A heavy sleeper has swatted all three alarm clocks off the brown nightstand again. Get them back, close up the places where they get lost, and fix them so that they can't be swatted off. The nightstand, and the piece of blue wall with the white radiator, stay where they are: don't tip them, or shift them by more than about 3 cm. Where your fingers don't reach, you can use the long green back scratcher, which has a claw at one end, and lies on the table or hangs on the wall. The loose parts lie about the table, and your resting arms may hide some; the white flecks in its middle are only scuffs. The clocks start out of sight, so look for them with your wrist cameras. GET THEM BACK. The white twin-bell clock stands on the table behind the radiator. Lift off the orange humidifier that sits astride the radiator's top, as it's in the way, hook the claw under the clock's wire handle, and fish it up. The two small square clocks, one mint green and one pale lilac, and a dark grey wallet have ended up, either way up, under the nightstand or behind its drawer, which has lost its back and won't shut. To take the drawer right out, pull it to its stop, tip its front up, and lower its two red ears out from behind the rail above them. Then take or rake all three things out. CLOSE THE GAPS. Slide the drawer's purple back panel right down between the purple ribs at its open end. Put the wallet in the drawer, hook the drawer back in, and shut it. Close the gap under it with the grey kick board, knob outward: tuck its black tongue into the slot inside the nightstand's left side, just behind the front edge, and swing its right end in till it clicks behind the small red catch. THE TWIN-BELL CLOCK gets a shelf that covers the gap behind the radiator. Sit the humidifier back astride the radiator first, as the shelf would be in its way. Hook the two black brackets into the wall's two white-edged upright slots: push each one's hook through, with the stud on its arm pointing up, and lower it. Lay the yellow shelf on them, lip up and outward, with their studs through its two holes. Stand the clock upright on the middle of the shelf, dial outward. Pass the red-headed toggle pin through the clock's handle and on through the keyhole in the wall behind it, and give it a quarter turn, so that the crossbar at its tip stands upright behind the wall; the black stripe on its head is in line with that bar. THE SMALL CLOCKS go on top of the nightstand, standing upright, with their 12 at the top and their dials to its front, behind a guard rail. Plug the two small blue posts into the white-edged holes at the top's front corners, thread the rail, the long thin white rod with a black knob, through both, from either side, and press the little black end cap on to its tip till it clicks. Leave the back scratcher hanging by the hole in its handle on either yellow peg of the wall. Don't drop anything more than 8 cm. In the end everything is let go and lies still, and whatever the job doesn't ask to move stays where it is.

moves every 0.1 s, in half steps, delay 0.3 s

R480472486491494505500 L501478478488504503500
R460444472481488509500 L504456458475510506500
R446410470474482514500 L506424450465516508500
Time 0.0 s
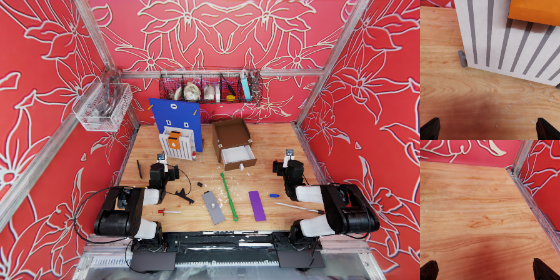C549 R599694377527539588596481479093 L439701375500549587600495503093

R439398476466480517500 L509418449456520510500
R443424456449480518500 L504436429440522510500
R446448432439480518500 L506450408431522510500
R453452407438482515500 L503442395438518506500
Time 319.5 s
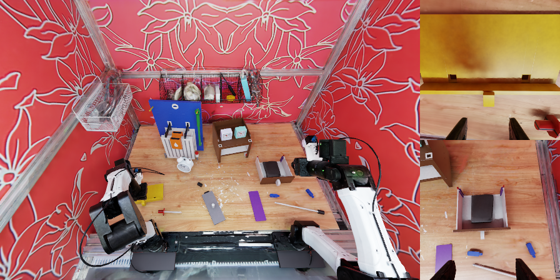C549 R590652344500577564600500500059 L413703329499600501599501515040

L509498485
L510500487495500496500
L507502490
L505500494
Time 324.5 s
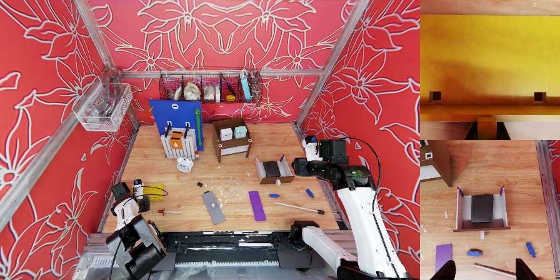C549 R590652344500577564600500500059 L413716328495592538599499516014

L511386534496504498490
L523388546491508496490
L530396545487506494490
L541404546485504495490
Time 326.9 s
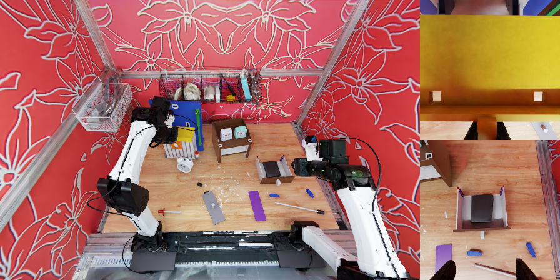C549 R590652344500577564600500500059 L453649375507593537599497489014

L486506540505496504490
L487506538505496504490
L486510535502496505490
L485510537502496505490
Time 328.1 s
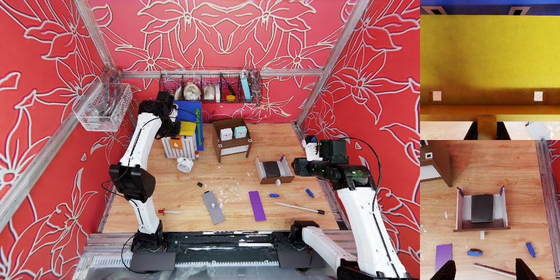C549 R590652344500577564600500500059 L455651385507593537599497489014

L488506512
L494504508
L498502504
hold
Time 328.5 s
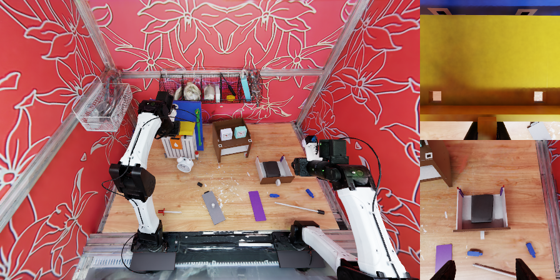C549 R590652344500577564600500500059 L453652386506593537600498490014

hold
hold
L501504498
L501504498
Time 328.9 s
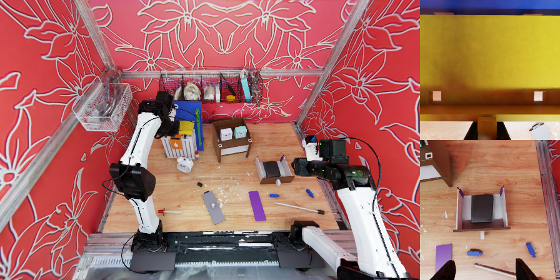C549 R590652344500577564600500500059 L452652388504592538600499491014

hold
hold
hold
hold
L502504505
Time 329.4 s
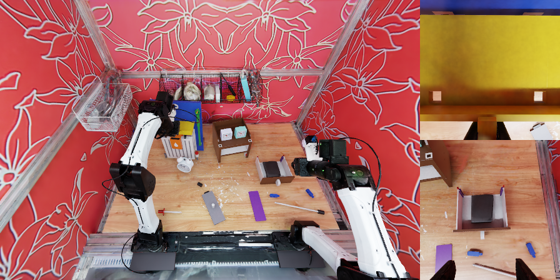C549 R590652344500577564600500500059 L452652388504592538600499491014

L502508514
L502516514
L502524514
L500526509
L501520507
L500512504505500498490
L500508500505500498490
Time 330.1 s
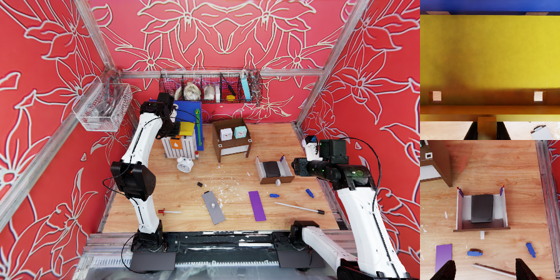C549 R590652344500577564600500500059 L452655389504593537600500491014

L498508499507500499490
L499510497
L499508497
L499506497
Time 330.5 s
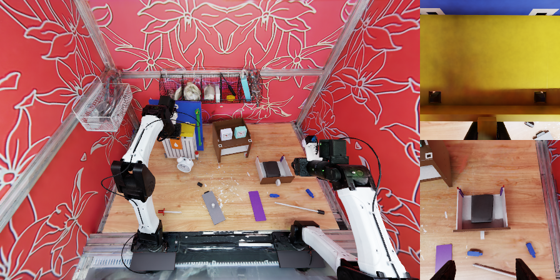C549 R590652344500577564600500500059 L453659390504592539600499491014

L499506497
L499506497
L499506497
L499506497
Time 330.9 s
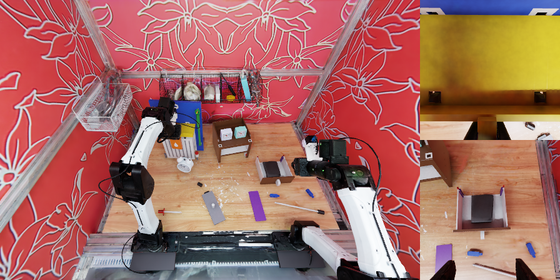C549 R590652344500577564600500500059 L453659390504591541600499491014

L499506497
L499504497
L499504497
L499504497
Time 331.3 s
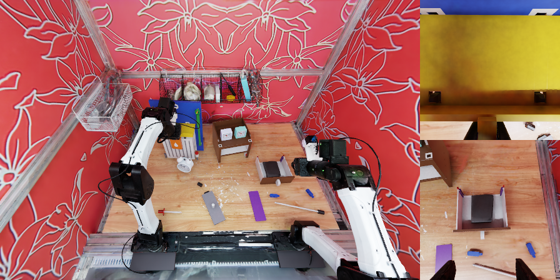C549 R590652344500577564600500500059 L453659390504591541600499491014

L499504497
L499504497
L499504497
L501502498
L504500500500500500490
L504500500500500500516
L504500500500500500516
L504500500500500500514
L504496500
L504494500
L504494500
L502446486517502497500
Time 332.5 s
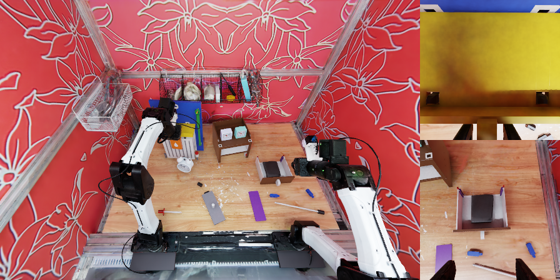C549 R590652344500577564600500500059 L453660390504591540600500491029

L498400471531502495500
L509408462545506493530
L520426461557512491530
L531484466555516491533
L539518487555518491518
L533514509548514492510
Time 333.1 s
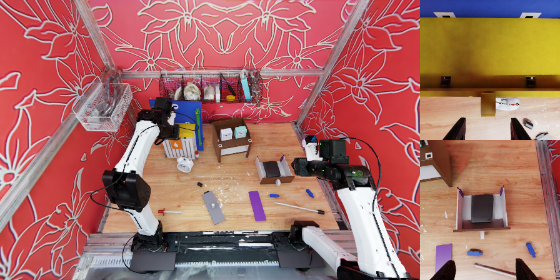C549 R590652344500577564600500500059 L452653385506587549599499490051

L531512519545512493514
L529506523546512491514
L527524508542512491507
L524502511537510493500
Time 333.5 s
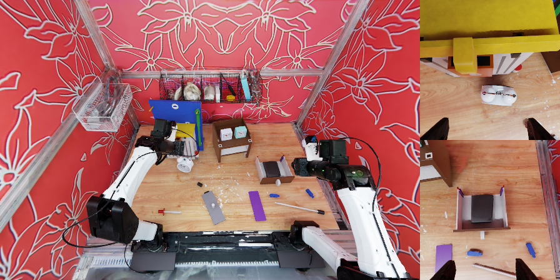C549 R590652344500577564600500500059 L455663376511579561599499484079

L522500515532508493500
L521506516532508493500
L518530504527508495500
L516544499522508495500
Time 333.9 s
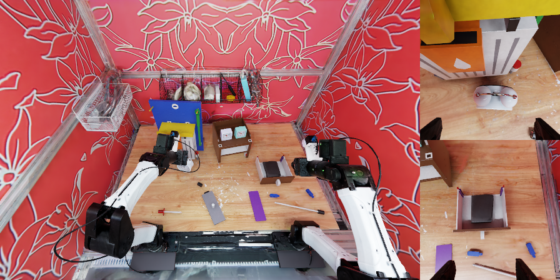C549 R590652344500577564600500500059 L457674374514573567598499481089

L518538504524508496500
L516530508525508494500
L517504515525506494500
L514500518522506495500
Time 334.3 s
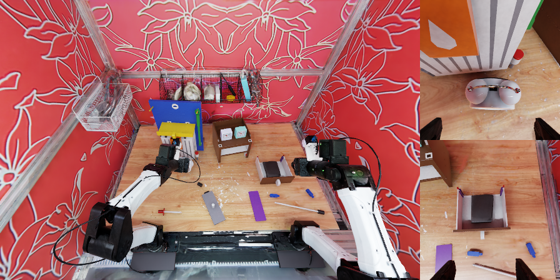C549 R590652344500577564600500500059 L458686371516571569598499479089

L516500518520506496500
L513512510514506498500
L512512508512506497500
L511504510512504497500
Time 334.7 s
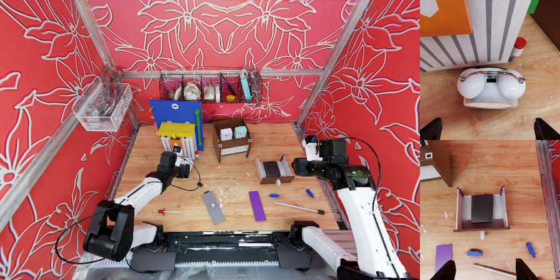C549 R590652344500577564600500500059 L458693370517568571598499478089

L513498510512504497500
L513494510512504497500
L511496510512504497500
L508496511510504498500
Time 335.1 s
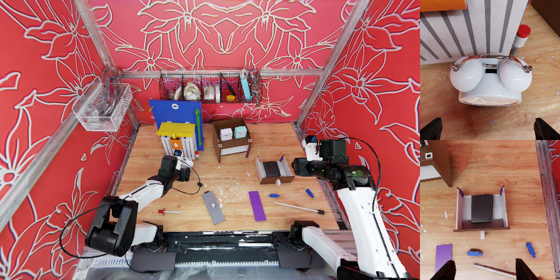C549 R590652344500577564600500500059 L458699369517568571597499478089

L507498508510504498500
L508494511510504498500
L507490508510504498500
L508486511510504498500
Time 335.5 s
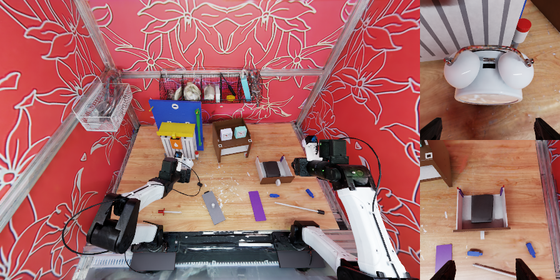C549 R590652344500577564600500500059 L458701369517568571597499477089

L508482511510504498500
L508484511510504498500
L508484511510504498500
L507486508508504497500
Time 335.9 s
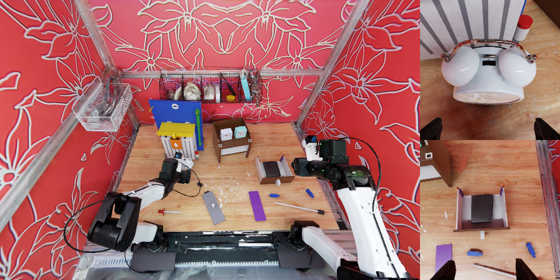C549 R590652344500577564600500500059 L458702369518568572597499477089

L506490505505502498500
L504494502
L502496501
hold
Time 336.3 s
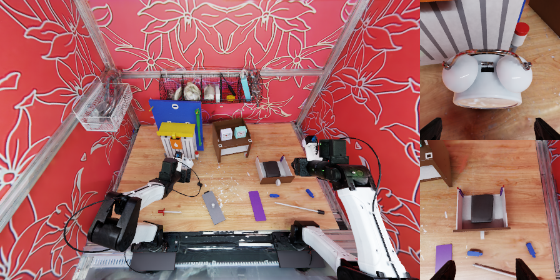C549 R590652344500577564600500500059 L459701370519565574597499476089

hold
L503506521503500499500
L506512538504498500500
L508516550505498498500
L506504554510496498500
